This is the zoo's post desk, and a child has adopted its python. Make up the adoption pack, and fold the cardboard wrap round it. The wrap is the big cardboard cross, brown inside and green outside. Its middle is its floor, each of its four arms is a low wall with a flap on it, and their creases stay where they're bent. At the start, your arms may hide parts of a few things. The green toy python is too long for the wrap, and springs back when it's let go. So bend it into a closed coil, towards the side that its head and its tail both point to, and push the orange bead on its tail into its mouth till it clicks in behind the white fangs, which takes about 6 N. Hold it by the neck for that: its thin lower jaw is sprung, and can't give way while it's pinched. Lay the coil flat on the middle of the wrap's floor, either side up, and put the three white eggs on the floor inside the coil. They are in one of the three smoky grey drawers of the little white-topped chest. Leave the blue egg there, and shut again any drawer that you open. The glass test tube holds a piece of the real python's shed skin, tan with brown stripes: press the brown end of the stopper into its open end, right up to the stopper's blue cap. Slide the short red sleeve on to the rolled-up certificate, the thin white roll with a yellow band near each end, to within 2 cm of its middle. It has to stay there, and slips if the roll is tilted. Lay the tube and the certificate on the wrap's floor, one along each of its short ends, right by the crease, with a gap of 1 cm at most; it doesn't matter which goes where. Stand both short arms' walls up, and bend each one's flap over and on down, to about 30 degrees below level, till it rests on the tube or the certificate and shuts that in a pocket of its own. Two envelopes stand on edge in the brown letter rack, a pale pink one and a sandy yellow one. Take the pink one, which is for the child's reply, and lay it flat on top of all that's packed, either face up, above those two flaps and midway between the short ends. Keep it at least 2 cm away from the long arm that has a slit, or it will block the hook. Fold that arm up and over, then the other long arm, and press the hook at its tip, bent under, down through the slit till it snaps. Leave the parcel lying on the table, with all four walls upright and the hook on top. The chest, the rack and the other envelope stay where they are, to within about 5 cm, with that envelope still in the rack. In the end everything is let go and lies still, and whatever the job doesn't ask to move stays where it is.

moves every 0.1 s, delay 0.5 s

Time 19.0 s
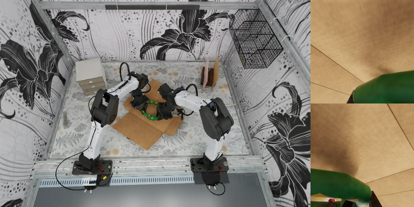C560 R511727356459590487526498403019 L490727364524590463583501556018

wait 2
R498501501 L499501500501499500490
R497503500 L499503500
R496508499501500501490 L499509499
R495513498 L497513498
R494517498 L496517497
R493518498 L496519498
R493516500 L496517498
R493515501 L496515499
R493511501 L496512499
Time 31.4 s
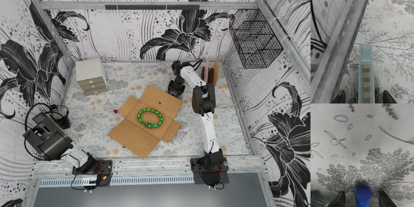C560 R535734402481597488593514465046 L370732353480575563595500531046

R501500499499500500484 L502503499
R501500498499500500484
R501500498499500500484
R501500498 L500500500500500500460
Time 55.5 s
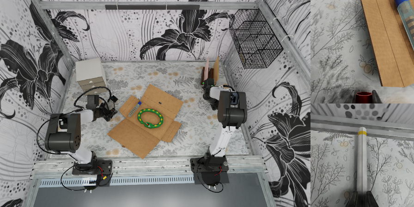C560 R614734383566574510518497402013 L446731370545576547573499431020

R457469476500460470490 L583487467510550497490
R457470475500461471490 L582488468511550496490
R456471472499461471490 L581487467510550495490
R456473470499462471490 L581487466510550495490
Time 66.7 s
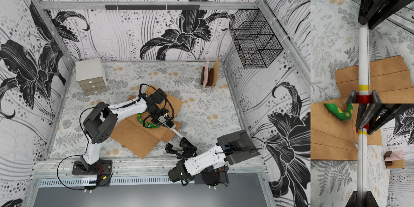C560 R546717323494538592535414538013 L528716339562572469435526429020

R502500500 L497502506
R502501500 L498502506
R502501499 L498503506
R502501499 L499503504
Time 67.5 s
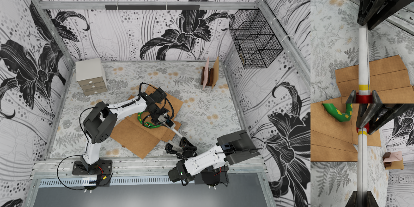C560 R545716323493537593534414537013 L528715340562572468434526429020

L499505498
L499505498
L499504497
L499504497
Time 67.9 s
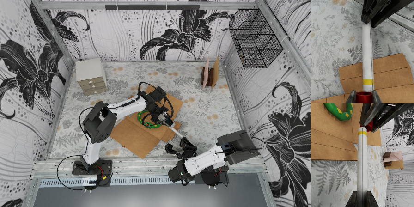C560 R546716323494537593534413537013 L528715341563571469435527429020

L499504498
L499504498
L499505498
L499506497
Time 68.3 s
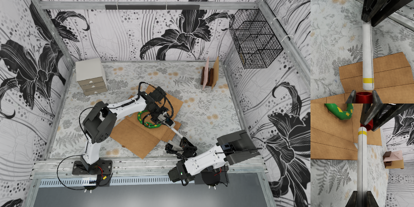C560 R546716323494538592534414537013 L528715341563572470435527429020

L498506497
L498507497
L499505498
L499503499
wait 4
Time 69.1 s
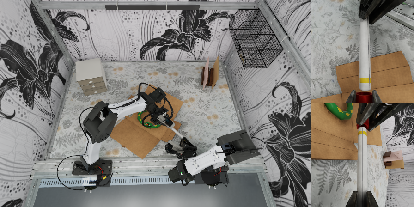C560 R546716323494538592534414538013 L527717341562572469435526429020

hold
hold
hold
hold
L500498499
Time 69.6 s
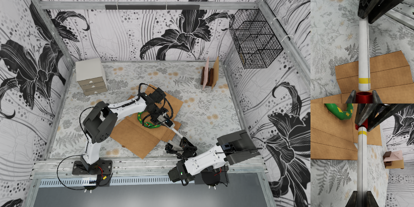C560 R546716323494538592534414538013 L527717341562572470435526429020

L500498498
L500498498
L500497498
L500496499
L500496500
L501496500
L501496500
L502496499
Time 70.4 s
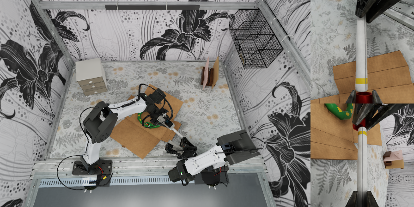C560 R546716323494538592534414537013 L527718340562572469435526429020

L504496498
L505496497
L505496496
L504496497
L504496497
L504495496
L504495496
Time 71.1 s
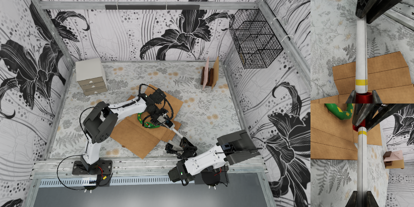C560 R546716323494538592534414538013 L527718340562572469435525428020

L504495497
L503495497
R499498500 L503495496
L503495497
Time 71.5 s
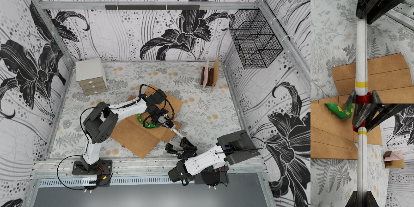C560 R546717323494538592534414538013 L528718340561573470435525428020

L503495497
L503495497
R498499500 L503495497
R498499500 L502495497
R498499500 L502496497
R498499500 L502496497
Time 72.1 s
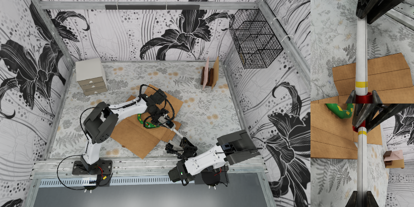C560 R546717323495538592534414538013 L528718340561573470435525428020

R498499500 L502496497
R498499500 L502496497
R498499499 L502496497
R498500499 L502497497
R498500500 L501498497
L501498497
L501498497
R498500499 L501498497
R498500499 L501498497
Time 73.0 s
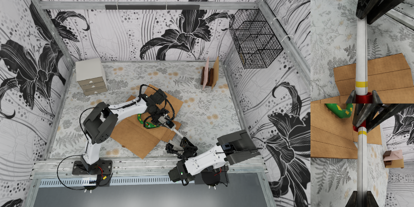C560 R547716323495538592534414538013 L528718340562573471435526428020

R498500500 L501499498
L501499498
L501499498
R498500499 L501499498
R498500500 L501499498
L501499498
L498499500
R498500499 L495499503
R498500499 L495498504
L496496506
L497497506
L498497506
L498497507
L499497507
L499497507
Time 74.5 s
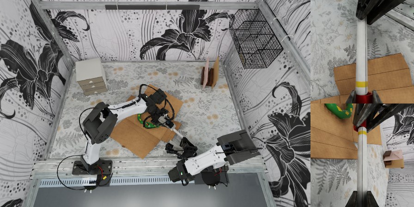C560 R546716323495538592534414538013 L528717340562573471435526428020

L499498506
R502501500 L499501506
R504503500498502498490 L496506509502497503490
R505504499497502497490 L496507511503497504490
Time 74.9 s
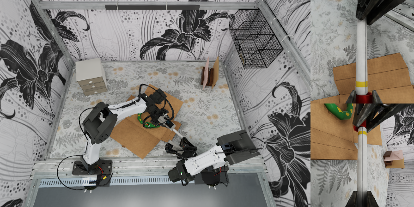C560 R546716323494538592534414538013 L527717340561573470435525429020

R505504499497502497490 L497507509503497504490
R505504499497502497490 L497507508503497503490
R505504499498502497490 L498507508503498503490
R505503499498502498490 L498507508503498502490
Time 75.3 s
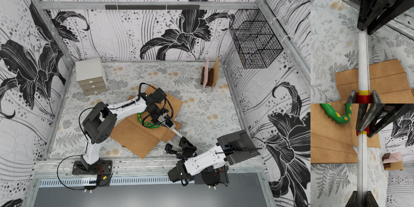C560 R545715323492536593535414536013 L528714338563570466434526429020

R504503499498501498490 L499506506502498502490
R504502500 L499504505
R503501500 L500503504
R502500500 L500502503
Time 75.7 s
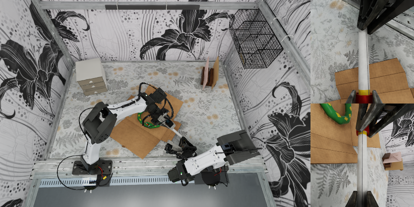C560 R545715323492536593535414536013 L528715338563570467434525429020

hold
R499496502 L498503497
R499496502 L497504496
R499496502 L497504496
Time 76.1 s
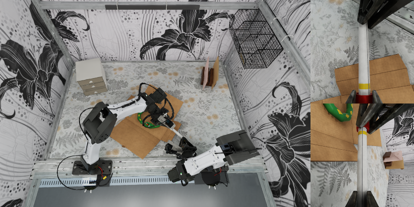C560 R545716323494538592534414537013 L528716340562572469434526429020

R499497502 L498504496
R499497502 L498503496
R499497502 L498503497
R500498501 L498502497
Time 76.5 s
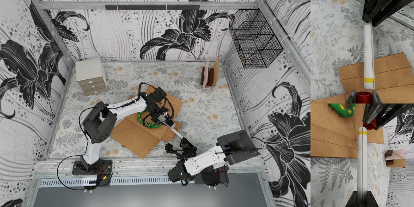C560 R546717323496540592534414539013 L528715341563572471435528429020

L498501497
L499501498
L499501498
L499501498
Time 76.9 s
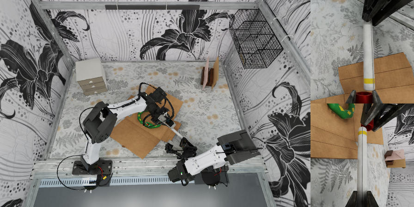C560 R546717323495540592534414539013 L528716341563572470435527429020

hold
L500501497
L500501496
L501501496500501500490
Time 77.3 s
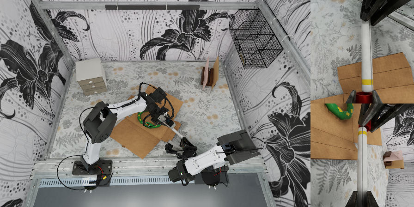C560 R546716323494538592533414538013 L528716341562572470435527429020

L501500495
L502498497
L502498498
L502498498
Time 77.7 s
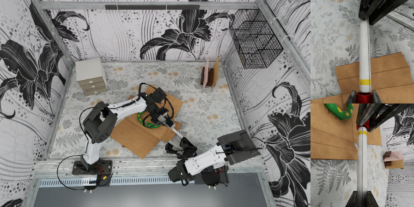C560 R546716323494538592534414538013 L528716341562573470435526429020

L502497498
L502497498
L501498499
L501498499
L501498499
L501498499
L500497500
L500497500
L500497500
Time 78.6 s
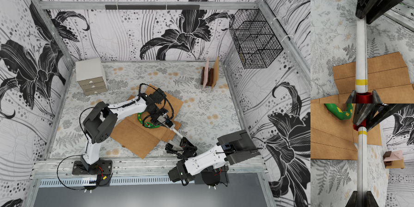C560 R546716323494538592534414538013 L527717340561573469435525428020

L500497500
L501497500
L501497500
L502497500500501499490
L502496500
L503496499
L504496499
L504496499
L505495499501502498490
L505495499
L506495498
L506495498
L507495498
L507495498
L506495498
L506495498
L506495498
L506495498
L506495498
R498501500 L504496498
R497500500 L502499498
R497500500
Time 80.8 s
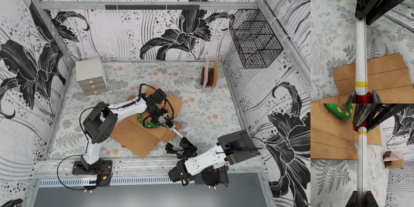C560 R546716323494538592534414537013 L527717340561573469434525429020

R497501499
R497501499
R498501499
L498501503
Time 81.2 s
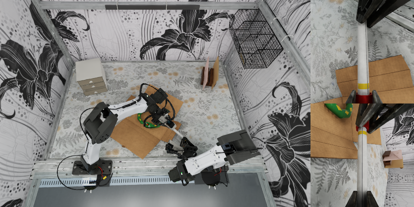C560 R547716323495538592533413537013 L529716339561573470434526430020

L498501504
L498501503
L499501502
L499501501
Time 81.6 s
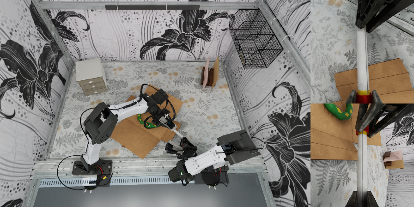C560 R546716323494538592534414537013 L529716338561572468433526430020

L499501501
L501501501
L502501500
R499501501 L505501498
R497501503 L507501496
R494501505 L509501495
R492500506 L510500494
R491500507 L512499492
R491499507 L512499492
R491499508 L512499492
R490499508 L512499492
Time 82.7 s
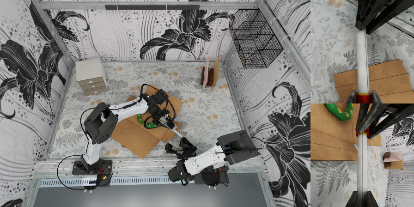C560 R545716323494537593533413537013 L530716338561572468433526430020

R492499507 L511499493
R493499506 L510499494
R495500504 L507499496
R497500503 L506499498
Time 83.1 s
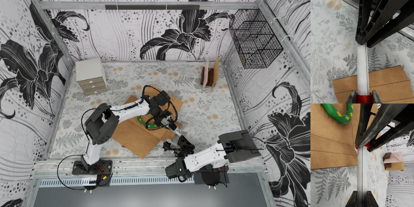C560 R543716325495538592533413537013 L532716336561572468433526430020

R499500502 L505499499
L505499500
L505499500
L505499501
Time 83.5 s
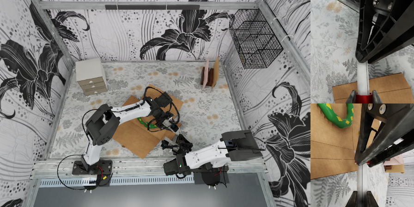C560 R541716327494538592533413538013 L534716334561572467433525430020

L503499502
L502499503
L501499504
L501499504
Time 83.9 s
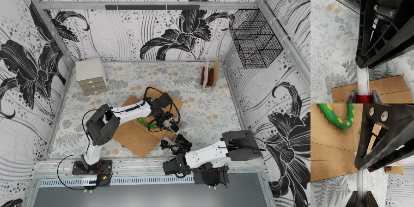C560 R540716328494538592532413538013 L534716333561572467433525430020

L500499503
L500499503
L500499503
L500499502
